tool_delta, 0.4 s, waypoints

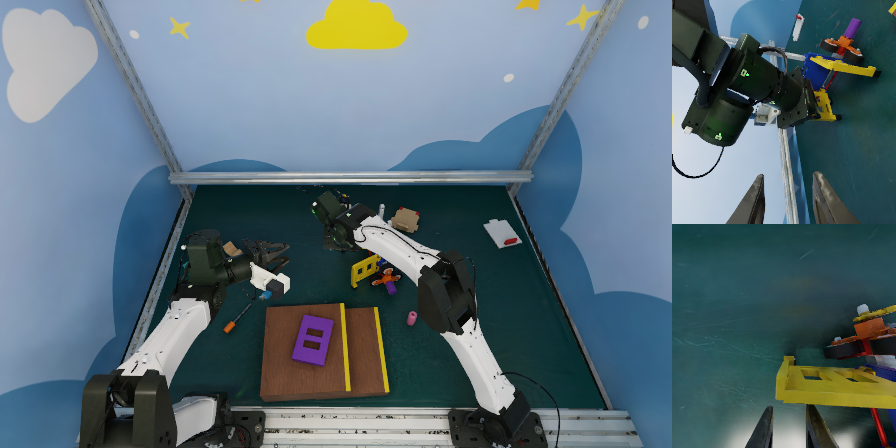R 9 795 580, -2 87 49, 100 3 -3, 25. L -129 670 454, 80 26 53, -10 94 -32, 32. Camera 892, -1 78 63, 100 1 0

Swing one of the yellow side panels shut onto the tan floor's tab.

R497502503498499500500 L500500500500500500499
